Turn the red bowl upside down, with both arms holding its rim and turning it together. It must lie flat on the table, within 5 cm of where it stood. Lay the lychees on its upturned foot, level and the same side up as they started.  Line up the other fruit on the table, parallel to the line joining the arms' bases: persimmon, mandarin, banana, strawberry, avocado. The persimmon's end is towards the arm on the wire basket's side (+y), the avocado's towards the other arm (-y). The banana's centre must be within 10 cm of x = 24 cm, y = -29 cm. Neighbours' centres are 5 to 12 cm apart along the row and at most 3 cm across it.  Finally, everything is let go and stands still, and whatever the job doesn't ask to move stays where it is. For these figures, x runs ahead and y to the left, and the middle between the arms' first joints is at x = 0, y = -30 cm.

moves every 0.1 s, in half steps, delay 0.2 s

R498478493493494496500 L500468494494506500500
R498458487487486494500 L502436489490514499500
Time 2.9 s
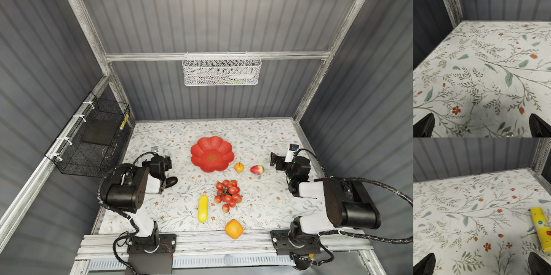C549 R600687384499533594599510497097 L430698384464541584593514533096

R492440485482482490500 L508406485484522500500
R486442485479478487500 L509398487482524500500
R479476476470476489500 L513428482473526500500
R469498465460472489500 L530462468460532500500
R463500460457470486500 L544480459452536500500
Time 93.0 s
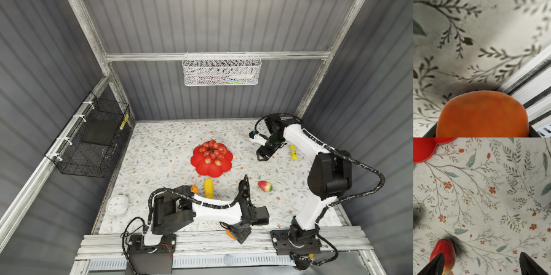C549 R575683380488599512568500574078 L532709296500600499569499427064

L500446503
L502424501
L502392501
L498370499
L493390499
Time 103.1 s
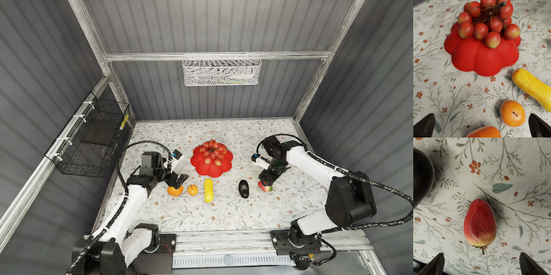C549 R577691349499600501572500569078 L471677354552565556573500431095

hold
hold
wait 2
R500530497
R501560496
R500556497
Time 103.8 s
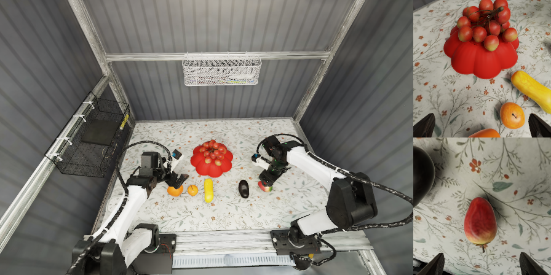C549 R577691349500600501572500569078 L471677354553564556572500431095

R496562507
R493570520506498502500
R494562519
R494554519
R493542523507500501500
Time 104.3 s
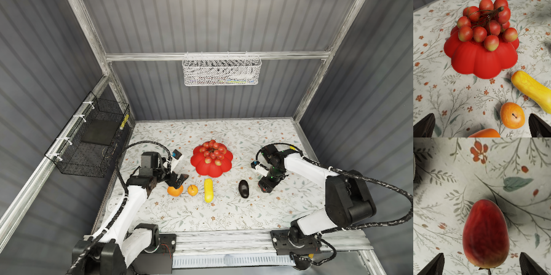C549 R578704345501600498572501569078 L471677354553564556572500431095

R493532520506500502495
R495522514504498501495
R494512513503498500490
R496510510502498501490
R496508507500498500490
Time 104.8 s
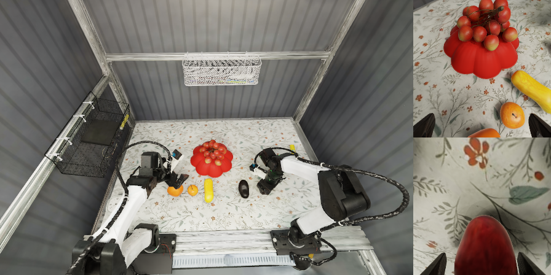C549 R578708346500600499572500569072 L471677354553564556572500431095

R499508507500500500490
R499508504500500500490
R499504504500500500490
R500502503500500500490
R500500503500500500490
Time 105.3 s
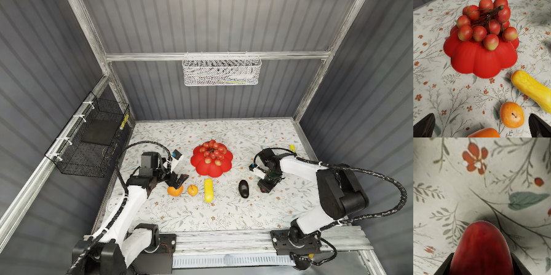C549 R577709347500600500572500569053 L471677354553564556572500431095

R500500503500500500490
R500498503500500500490
R500498503500500500495
R500498503500500500495
R499484502500500500495
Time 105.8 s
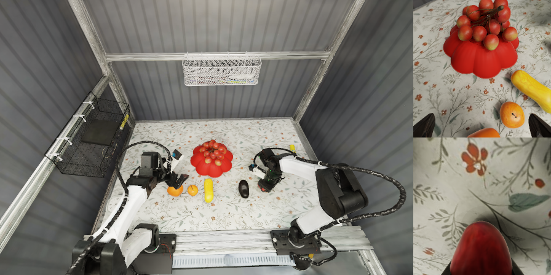C549 R577710347500600500572500569044 L471677354553564556572500431095

R499470502500500500505
R499444504
R500424500
R501398496
R504382490
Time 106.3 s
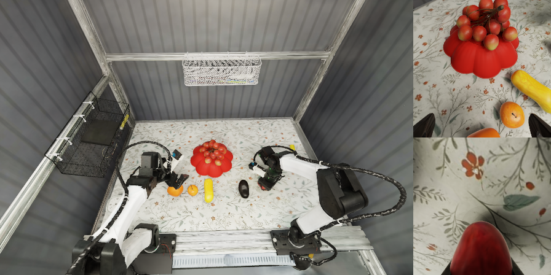C549 R577705349500600500572500569044 L471677354553564555572500431095

R506414481
R508452475
R509486471491500498500
R507494477494500498500
R503494487
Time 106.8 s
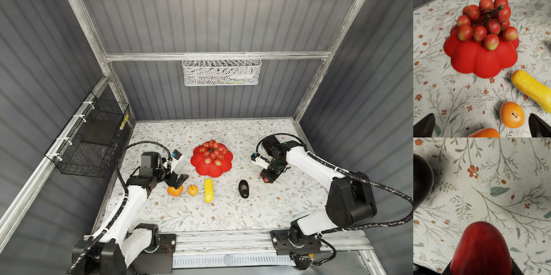C549 R577691350500600502572499569044 L471677354553564556572500431095

R504494490
R502494491
R501496496
R501498496
hold
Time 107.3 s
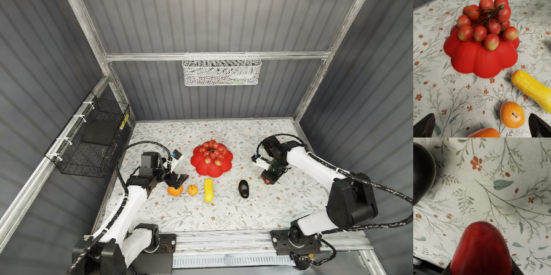C549 R577690348500600501572499569044 L471677354553564556572500431095

hold
hold
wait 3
R472500499500510500500
R447500496499522502500
R423500497500532503500
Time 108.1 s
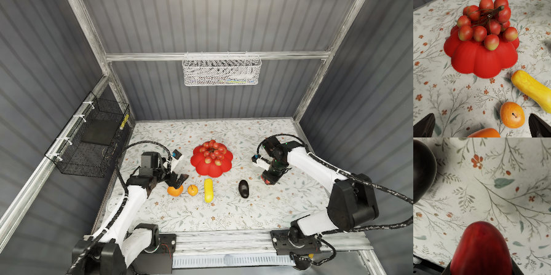C549 R577690348501600501572499569044 L471677354553564556572500431095

R414500502500544503500
R427498508500542503500
R423498510500546503500
R420498510500550503500
R424498508500544503500
